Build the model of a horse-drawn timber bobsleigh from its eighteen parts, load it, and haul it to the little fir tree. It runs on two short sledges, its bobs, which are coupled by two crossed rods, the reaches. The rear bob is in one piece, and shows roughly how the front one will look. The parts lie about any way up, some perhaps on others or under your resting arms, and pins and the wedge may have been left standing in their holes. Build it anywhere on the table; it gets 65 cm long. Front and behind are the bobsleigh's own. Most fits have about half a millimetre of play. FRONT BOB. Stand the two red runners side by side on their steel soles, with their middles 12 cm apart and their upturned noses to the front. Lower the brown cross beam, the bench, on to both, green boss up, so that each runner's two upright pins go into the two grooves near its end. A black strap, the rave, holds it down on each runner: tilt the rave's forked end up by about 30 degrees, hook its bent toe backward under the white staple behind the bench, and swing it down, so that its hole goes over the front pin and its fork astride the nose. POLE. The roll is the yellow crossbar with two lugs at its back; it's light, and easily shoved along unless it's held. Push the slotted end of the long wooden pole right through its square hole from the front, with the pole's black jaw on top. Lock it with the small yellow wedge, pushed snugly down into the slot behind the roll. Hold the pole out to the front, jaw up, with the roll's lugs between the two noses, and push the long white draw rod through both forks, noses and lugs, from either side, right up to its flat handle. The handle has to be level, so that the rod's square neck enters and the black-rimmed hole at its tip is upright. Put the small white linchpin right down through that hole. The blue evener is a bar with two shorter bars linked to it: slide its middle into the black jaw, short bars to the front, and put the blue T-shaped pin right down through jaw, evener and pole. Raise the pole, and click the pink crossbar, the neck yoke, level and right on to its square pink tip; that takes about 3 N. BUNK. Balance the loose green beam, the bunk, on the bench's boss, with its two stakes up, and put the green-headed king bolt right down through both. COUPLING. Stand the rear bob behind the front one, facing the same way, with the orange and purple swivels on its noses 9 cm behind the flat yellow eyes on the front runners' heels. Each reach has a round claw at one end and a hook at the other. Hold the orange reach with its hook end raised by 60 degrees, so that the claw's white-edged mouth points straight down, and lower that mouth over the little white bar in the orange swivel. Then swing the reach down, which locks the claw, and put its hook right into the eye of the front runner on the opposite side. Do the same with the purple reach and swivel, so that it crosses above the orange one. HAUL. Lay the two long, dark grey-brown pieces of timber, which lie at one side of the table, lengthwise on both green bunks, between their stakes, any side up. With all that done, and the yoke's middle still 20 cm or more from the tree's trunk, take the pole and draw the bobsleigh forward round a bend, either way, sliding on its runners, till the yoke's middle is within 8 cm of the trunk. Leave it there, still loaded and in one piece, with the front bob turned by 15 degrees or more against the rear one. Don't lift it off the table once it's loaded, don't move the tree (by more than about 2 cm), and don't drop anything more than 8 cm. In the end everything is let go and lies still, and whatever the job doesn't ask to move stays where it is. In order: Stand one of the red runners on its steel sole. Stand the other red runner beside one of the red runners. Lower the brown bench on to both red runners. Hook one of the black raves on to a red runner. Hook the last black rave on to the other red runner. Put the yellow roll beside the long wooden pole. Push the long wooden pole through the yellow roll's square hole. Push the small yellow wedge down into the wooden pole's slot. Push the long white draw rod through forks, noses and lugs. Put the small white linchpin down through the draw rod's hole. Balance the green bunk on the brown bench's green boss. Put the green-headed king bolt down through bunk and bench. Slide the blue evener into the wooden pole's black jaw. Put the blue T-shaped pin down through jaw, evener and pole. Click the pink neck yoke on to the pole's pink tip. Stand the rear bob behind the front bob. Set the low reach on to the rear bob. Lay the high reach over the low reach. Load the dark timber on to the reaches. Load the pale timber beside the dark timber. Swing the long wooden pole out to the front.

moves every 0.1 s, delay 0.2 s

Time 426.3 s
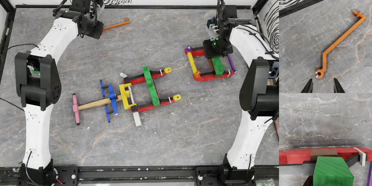C569 R576703370498598519598498517030 L458702401520584550592503460030

R503497477506497502490
R500505492505498502490
R499502506505499502490
R499497510505500502490
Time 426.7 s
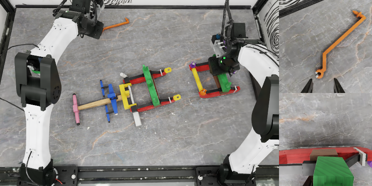C569 R578704355497598520598498520030 L458702401520584550592503460030

R499494508504500502490
R499494505502500502490
R498495503
R498495502
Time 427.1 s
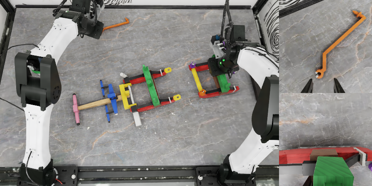C569 R578705356497597523598498521030 L458702401520584550592503460030

R499495502
R499495502
R500496502
R501496502
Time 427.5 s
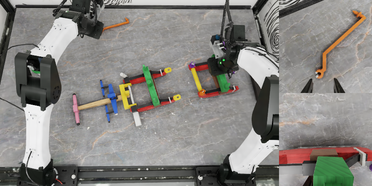C569 R578705356496597524598499521030 L458702401520584550592503460030

R501496502
R501497502
R500498501
hold
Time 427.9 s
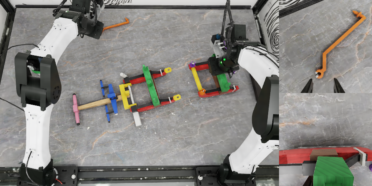C569 R578704356496597524598499521030 L458702401520584550592503460030

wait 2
R500503501
R500507501
R500508501
R500510500
R500511500
R500511498
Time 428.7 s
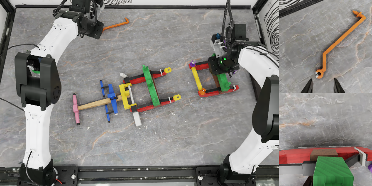C569 R578704357496597524598499521030 L458702401520584550592503460030

R500511497
R500511496
R500511496
R500512496
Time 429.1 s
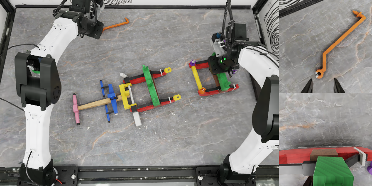C569 R578704358496597526598499521030 L458702401520584550592503460030

R500511496
R500509496
R500507498
R500504499
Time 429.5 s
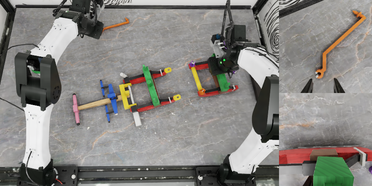C569 R578705357496597525598499521030 L458702401520584550592503460030

hold
hold
hold
hold
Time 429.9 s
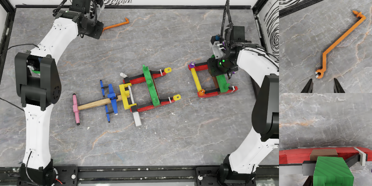C569 R578706357496597524598499521030 L458702401520584550592503460030

R500500499500500500514
R500500499500500500514
R500500499500500500511
hold
hold
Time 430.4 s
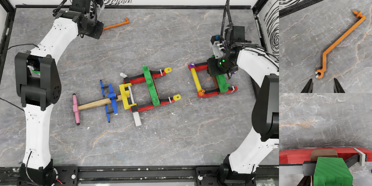C569 R578706357496597525598499521043 L458702401520584550592503460030

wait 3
R501489494498500500500
R501479488
R502465485498500500500
R502452487
R501444489501501501500
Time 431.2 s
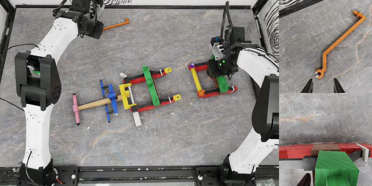C569 R578706354496598522598500521043 L458702401520584550592503460030

R500443491501502502500
R477459483497502505496
R455475475493501507500
R435490463488501508475
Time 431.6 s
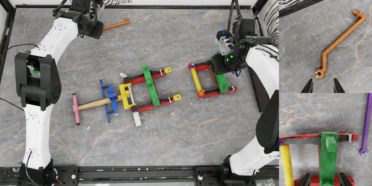C569 R578691352495597524598500520042 L458702401520584550592503460030

R422496457485500509477
R425498449483502508477
R431499442482503507488
R443500444484503505500
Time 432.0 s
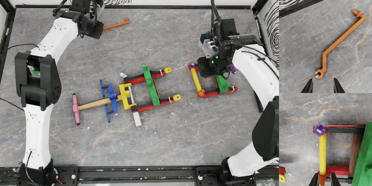C569 R559688343488598514597508524014 L458702401520584550592503460030

R451500450487503503500
R471507465490504501500
R486514477493504500500
R497512487495504500500
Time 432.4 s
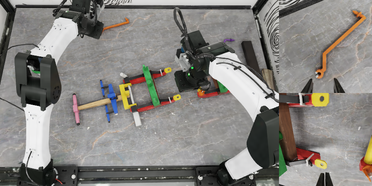C569 R539690328484599500595516526002 L458702401520584550592503460030

R499506494498504500500
R497499499
R498499499
R499498498
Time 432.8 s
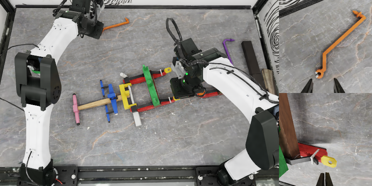C569 R538693323484599495596517523002 L458702401520584550592503460030

R499499497
R499498497
R499498498
R500498499
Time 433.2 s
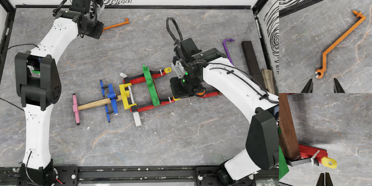C569 R538693324484599495596517521002 L458702401520584550592503460030

hold
hold
hold
hold
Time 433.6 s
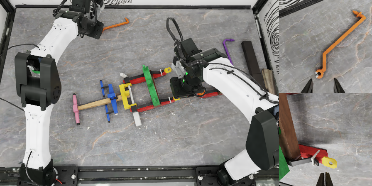C569 R537693324484599495596517521002 L458702401520584550592503460030

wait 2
R501503501
R502505501
R502506502
R503509501500499500500
R502511502
R502510501
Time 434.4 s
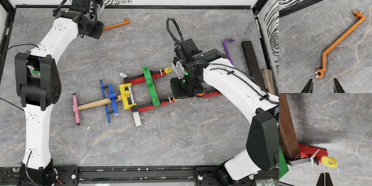C569 R538694323484599495596517521002 L458702401520584550592503460030

R502510503500497500500
R502511503
R503511503
R504514502
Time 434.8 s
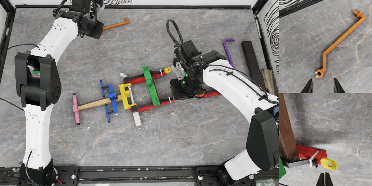C569 R538695323483599496596517522002 L458702401520584550592503460030

R505515503
R505514503
R505515503
R505517503
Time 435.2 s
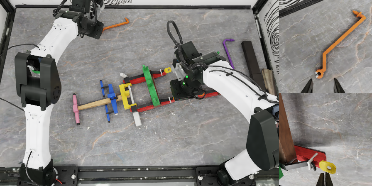C569 R538696323483598496596517523002 L458702401520584550592503460030

R505517502
R505517502
R505517502
R505517501
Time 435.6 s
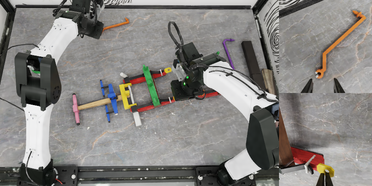C569 R539698324483598497596517523002 L458702401520584550592503460030

R505519501
R505520501
R505518501
R506518501
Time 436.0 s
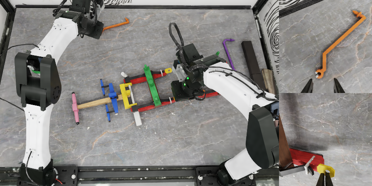C569 R539700324483598497596518523002 L458702401520584550592503460030

R506518500
R506518500497499499500
R505516500497499498500
R504513500497499498500
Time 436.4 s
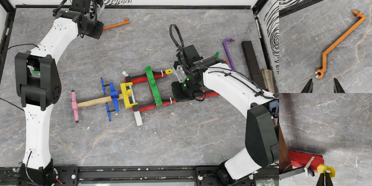C569 R540702324482598497596518523002 L458702401520584550592503460030

R504512500
R504511500
R504511500
R504509500
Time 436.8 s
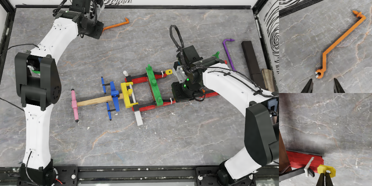C569 R540703324483598496596518523002 L458702401520584550592503460030

R503505500
R502502500
R502501500
hold
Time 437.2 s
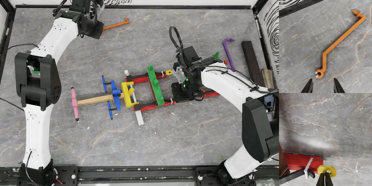C569 R540706324483598495596517523002 L458702401520584550592503460030

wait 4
R501489496499499500500 L498493497499500500500
R501478493497498499500 L496486494498499499500
R505461495501496502500 L499493497
R508445501506493505500 L504500503
R523430502516490509500 L505498505
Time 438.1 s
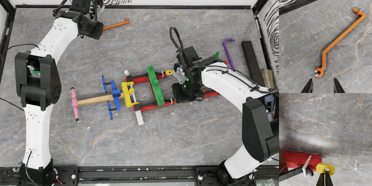C569 R541705323485599492596517524002 L458702400519585548592502460030

R535421501524488512500 L504498505
R544420491529485511500 L502502502
R545426481532483508500 L502502502
R536441473529483503500 L502502502
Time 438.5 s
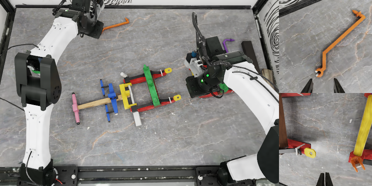C569 R551686326478597508593518532002 L458701401519585549592502460030

R528452472528483500500 L502502502
R517465476522486498500 L501502501
R511473481518488498500 L501502500
R501483489511491499500
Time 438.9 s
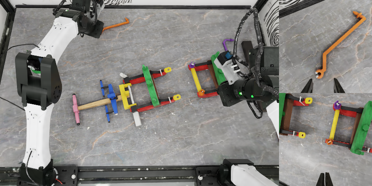C569 R567668318475590535589507544002 L458701401519585549592502460030

R496489495507493501500
R493493498504495502500
R493493499503496503500
R493493500503497503500
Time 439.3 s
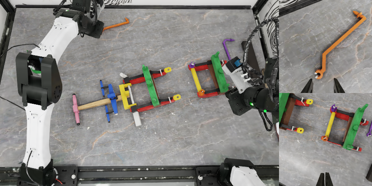C569 R570664315476587542587499550002 L458702401520585549592501461030

R493492500503498503500
R495493500503499503500
R496493500503499502500
R497495501
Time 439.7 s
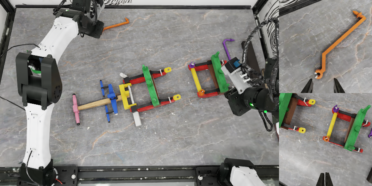C569 R569664314474587542585500552002 L458702401520585549592501461030

R499497501
R500498502
R500498502
R500498502
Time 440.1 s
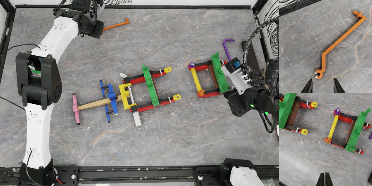C569 R568662314472586543585501553002 L458702401520585549592501461030

R500499502
R501499502
R501499502
R501499502
R501499502
R501499501
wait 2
L502508505
L504516510
L505522512
L506525511
L506519509
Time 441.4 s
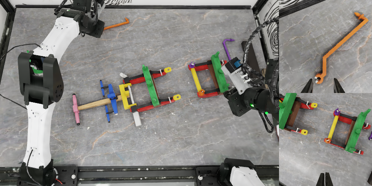C569 R568662314472586544585501553002 L459704404520585549592501461030

L506512509
L504503506
L502499504
L501498502501500500491
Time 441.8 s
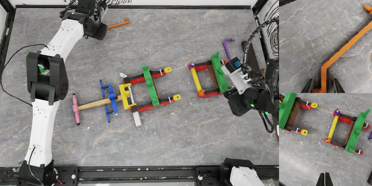C569 R568662314472586544585501553002 L460712406520586548592501460030

L501498502501500500491
L501499502
hold
hold
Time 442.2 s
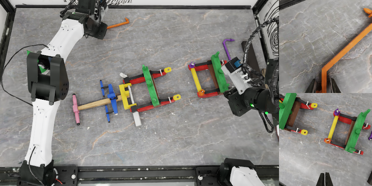C569 R568662314472586544585501553002 L460711407520585548592501460022

hold
L501500500500500500495
L501499500500500500495
hold
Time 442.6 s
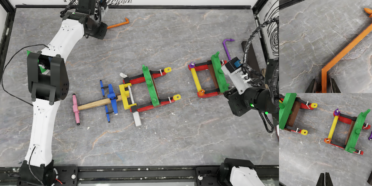C569 R568662314472585544585501553002 L460712407520585548592501460021

hold
hold
hold
L499501500500500500483
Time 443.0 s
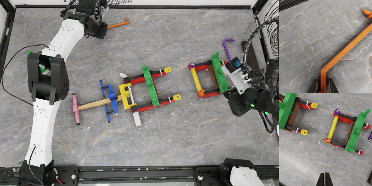C569 R568662314472585544585501553002 L461711407520585549592501460017

L499501500500500500483
L499501500500500500495
L499501500500500500495
L499501500500500500495
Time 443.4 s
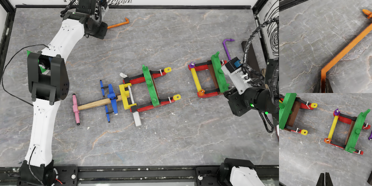C569 R569662314472586544585500553002 L461711407520585549592501460006

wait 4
L499488500500499500495
L499476500499497500495
L515464494500494499495
L532456489502491499495
L553455473503489498495
L568442464505488497495
L570429459509486494495
